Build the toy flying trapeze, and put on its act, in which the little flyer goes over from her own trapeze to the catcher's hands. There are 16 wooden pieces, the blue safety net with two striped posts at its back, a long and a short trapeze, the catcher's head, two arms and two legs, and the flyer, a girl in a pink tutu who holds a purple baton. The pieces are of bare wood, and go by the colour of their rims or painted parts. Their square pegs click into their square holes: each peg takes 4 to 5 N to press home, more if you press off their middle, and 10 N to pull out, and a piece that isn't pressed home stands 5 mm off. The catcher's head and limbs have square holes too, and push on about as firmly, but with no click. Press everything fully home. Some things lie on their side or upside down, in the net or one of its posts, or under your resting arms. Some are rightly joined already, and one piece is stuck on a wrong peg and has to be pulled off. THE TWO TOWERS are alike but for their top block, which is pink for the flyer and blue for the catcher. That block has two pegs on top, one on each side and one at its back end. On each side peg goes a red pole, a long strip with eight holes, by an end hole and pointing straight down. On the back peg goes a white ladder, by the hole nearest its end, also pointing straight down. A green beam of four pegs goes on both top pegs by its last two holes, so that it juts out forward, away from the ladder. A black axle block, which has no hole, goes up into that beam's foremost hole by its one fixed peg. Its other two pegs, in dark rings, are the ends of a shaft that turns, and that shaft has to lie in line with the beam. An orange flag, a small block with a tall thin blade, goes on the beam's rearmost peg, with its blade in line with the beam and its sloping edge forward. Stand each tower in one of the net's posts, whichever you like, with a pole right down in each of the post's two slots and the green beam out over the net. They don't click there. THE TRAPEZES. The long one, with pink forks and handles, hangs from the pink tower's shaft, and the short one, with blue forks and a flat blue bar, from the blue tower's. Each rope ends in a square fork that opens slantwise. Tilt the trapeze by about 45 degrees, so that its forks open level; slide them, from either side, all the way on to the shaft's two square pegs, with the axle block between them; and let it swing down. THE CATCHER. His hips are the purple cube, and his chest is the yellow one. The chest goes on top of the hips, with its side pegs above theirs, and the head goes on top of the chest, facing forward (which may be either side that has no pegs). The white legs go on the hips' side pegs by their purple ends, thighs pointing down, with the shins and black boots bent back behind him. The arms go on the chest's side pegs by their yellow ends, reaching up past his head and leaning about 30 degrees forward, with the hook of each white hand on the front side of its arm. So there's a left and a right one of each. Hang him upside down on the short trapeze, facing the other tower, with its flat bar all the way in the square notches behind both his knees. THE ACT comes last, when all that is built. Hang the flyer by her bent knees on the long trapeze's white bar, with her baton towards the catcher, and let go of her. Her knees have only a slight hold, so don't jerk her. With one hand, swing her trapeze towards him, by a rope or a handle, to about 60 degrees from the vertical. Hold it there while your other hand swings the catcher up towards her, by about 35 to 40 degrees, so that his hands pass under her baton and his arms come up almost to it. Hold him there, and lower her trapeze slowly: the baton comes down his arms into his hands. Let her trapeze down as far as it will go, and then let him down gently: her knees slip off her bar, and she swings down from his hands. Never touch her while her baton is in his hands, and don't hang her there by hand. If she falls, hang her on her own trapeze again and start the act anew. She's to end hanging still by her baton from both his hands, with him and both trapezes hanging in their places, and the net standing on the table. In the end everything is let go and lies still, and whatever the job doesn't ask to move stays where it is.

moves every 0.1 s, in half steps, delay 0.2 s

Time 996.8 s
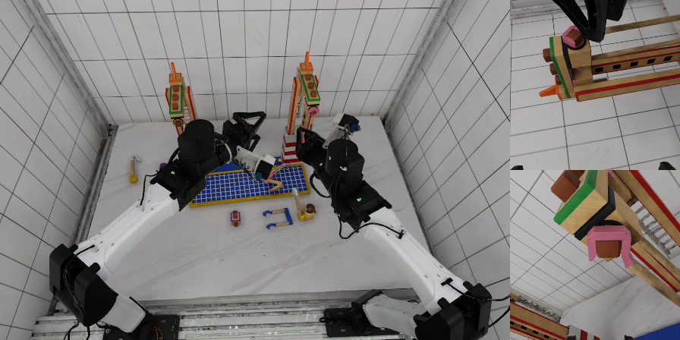C557 R531647373470517594570570510029 L504640371572511569484599501076

R501512495
R501512495
R500510496
R500510496
R500510496
R502510496
R502510496
R502508496
R508524471495498489500
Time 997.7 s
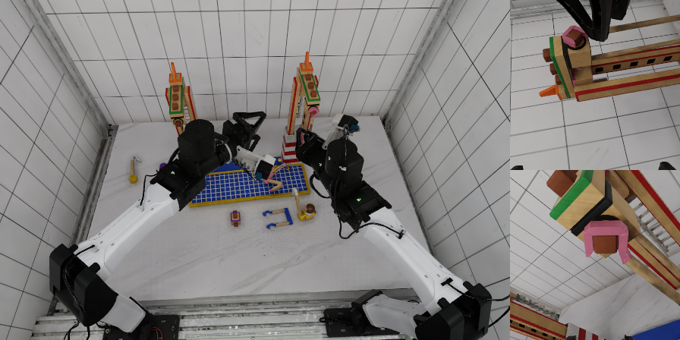C557 R531648373470518594571570509029 L504640371572511569484599501076

R517540447491494477500
R517540447493494476500
R511550460489488467505
R500570474486484457505
R495592480480480449506 L487496498497496499500
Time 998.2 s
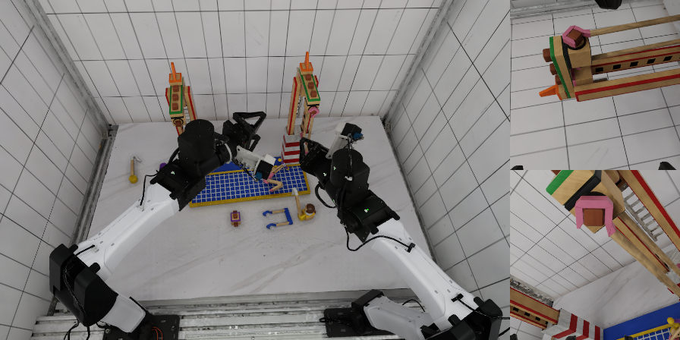C557 R533651366469522592577563511032 L504640371572511569484599501076

R493598481480476444500 L475492497495494499500
R491588482482474448506 L446484488486486497500
R491582485482474452500 L420474481480480494500
R493574488485478460500 L414466478480478494500
R494572490484478463500 L409470474479478492500
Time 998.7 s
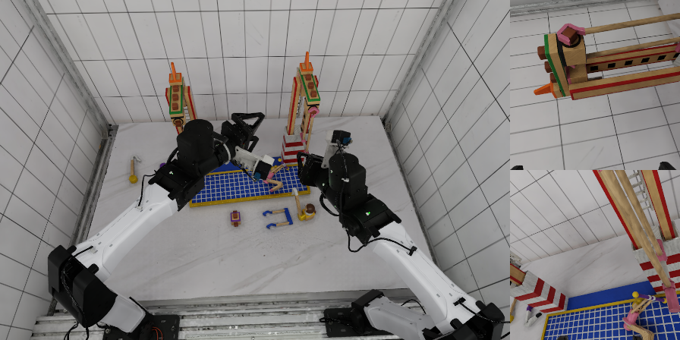C557 R532661363466537587589543516041 L500640370570515570484599496076

R494568490484478463500 L411482473474476492500
R494568490484478463500 L407488470473474493500
R494566490484476463506 L405488464471474492500
R494558490487476463506 L406486457473474491500
R494552490489476467500 L410488456476474491500
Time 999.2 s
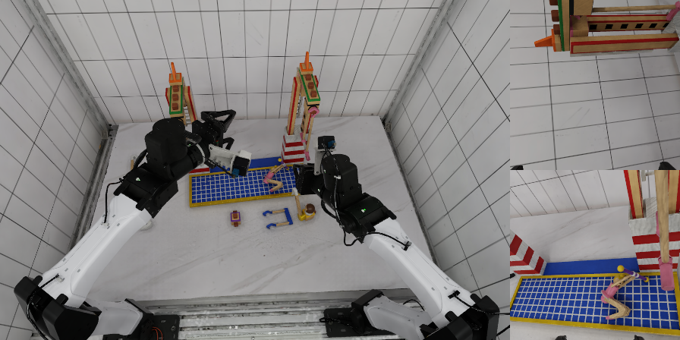C557 R531671361465550579593526524043 L484634365560521578489598482076

R493550488488472465500 L415492453476476491500
R493552488488468461500 L418498454476476491500
R492552486487462459507 L435502462480480494500
R491552485487460459507 L451504469482484494500
R491550482485458460506 L470504481488488496500
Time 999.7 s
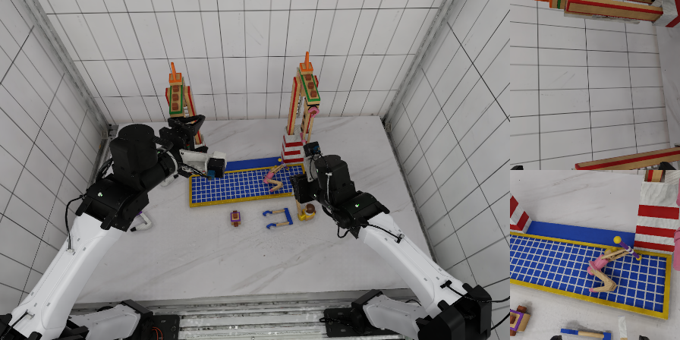C557 R530680359466563570592508538049 L469632357550528582498595470076

R493548481485456460500 L478504490492492498500
R493546481484454463505 L482500494495494499500
R494544478484454463500 L485496495
R495544477483454464506 L488492496
R497542476484452465500 L490490495
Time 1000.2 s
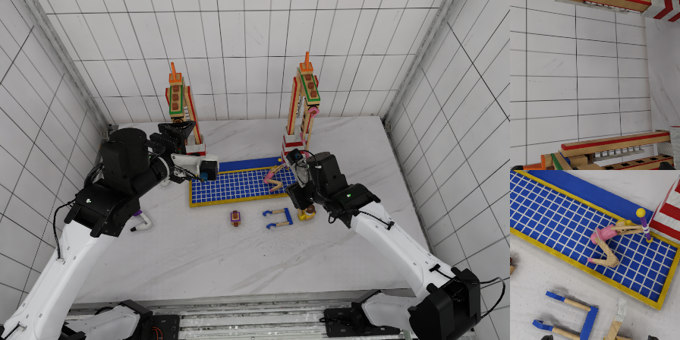C557 R528688356466576556580491560058 L466633356547532582499593464076

R496540474482450467505 L490490495
R498540473483450468500 L491490496
R498538473481450469506 L491490496
R498536471480448470500 L489490497
R497534472481448472506 L491490496
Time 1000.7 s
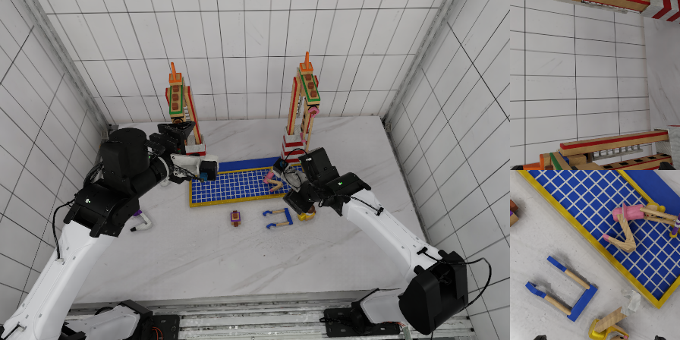C557 R527694353469586540555482582067 L466633355547532582499593464076

R498532471479446473500 L491492496
R498532471477446474507 L489492497
R499532472475446475505 L489492497
R498532471476446477506 L489492497
R500534469475446478500 L491492496
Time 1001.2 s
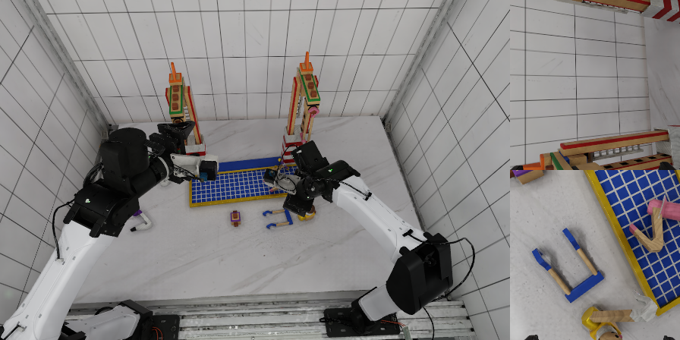C557 R526698352474593525525482595077 L466633355547532582499593464076

R498536471475444478500 L491492496
R498538473473444479500 L491490496
R491556477472444477500 L491490496
R490566480471448480500 L491490496
R492558479476460484500 L491492496
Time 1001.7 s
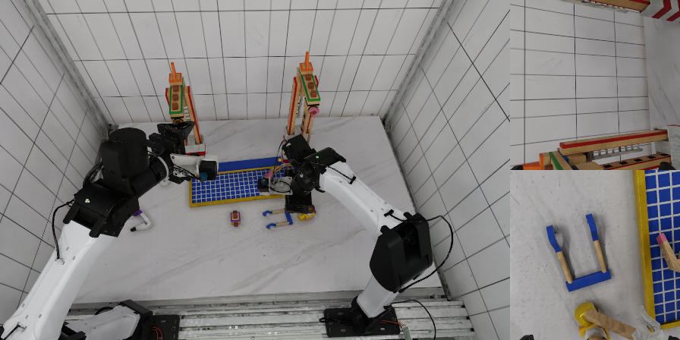C557 R524704353481598510493488599079 L466633355547532582499593464076

R496554479478472487500 L493492497
R497542480483482492500 L493492497
R497540483487488494500 L493492497
R496540486487490494500 L493492497
R499540487487492494500 L492492495
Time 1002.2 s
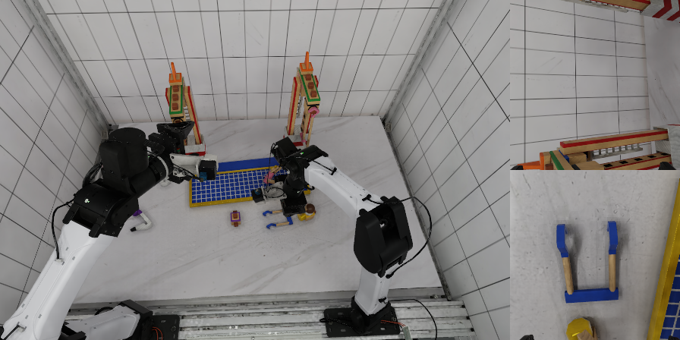C557 R522712353485599503479494598079 L466633355547532582499593464076

R502542485486494492500 L492492495
R505536481487496494500 L493492497
R505534481487496494500 L493492497
R505536478487496494500 L493492497
R505540478487496494500 L493492497
